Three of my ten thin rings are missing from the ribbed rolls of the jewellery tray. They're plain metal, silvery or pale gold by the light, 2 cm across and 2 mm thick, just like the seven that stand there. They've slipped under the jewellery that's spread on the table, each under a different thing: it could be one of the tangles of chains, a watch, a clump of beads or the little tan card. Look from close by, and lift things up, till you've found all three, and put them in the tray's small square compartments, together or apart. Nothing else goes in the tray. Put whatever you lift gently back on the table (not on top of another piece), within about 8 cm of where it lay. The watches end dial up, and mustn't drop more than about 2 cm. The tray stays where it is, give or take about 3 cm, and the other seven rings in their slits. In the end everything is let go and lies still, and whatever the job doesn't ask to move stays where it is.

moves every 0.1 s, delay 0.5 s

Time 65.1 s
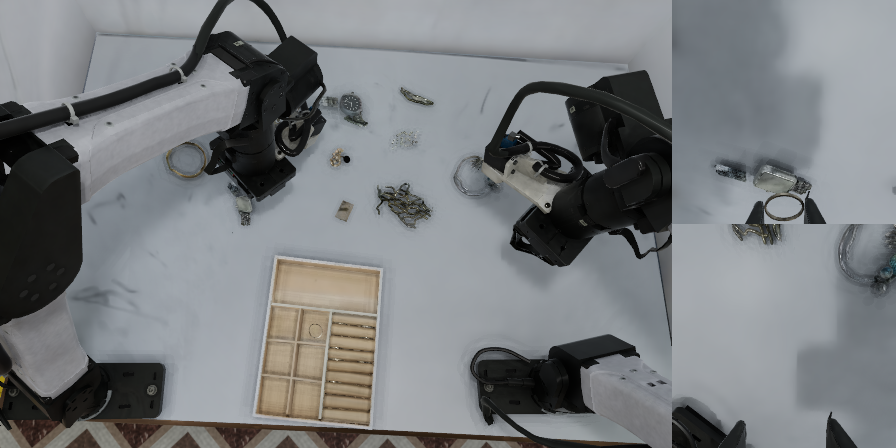C571 R563646297488599511570501571040 L475667317493600494565500424018

L522483465503521492490
L521484468503519493490
L522484467502520492490
L522485463502521492490
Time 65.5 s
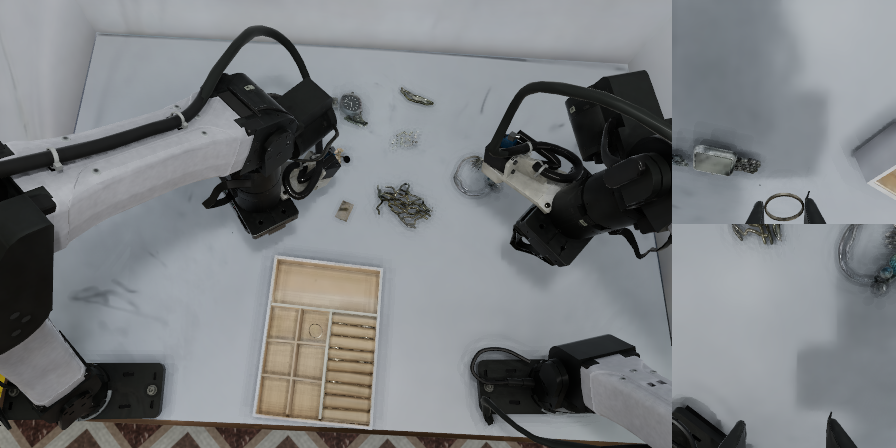C571 R563646297488599511570501571040 L477666305492600495550500413018

L521484466502519493490
L521486469502518492490
L519488472501516492490
L517490473501516493490
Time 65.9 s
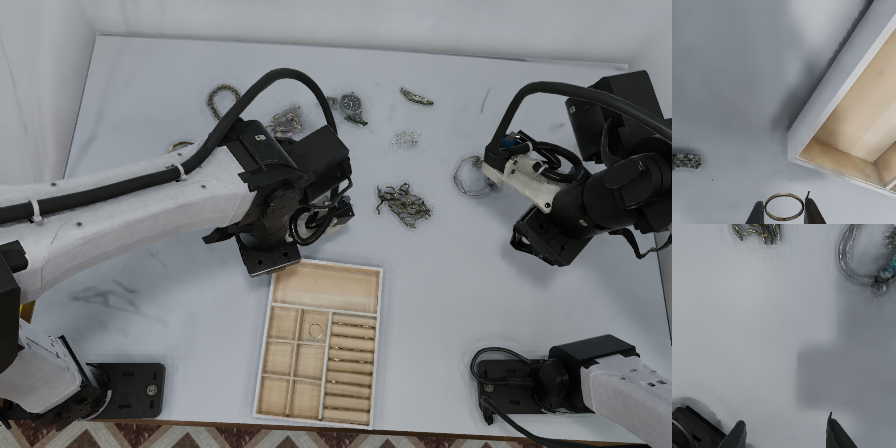C571 R563646297488599511570501571040 L480665294492600497533499406018

L518489477501514493490
L516488484501510492490
L515490488501510492490
L515491489500510492490
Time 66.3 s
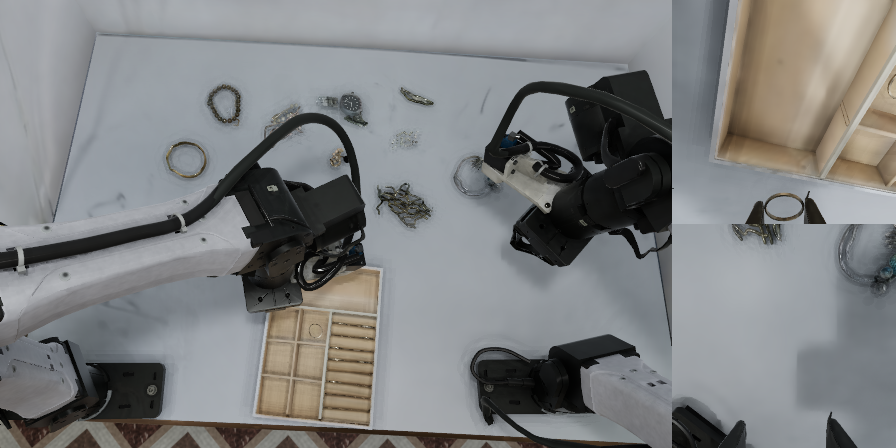C571 R563646297488599511570501571040 L482665284492600498516499401018

L515492489500511493490
L515493489500511493490
L515494489500511493490
L514494489500511493490
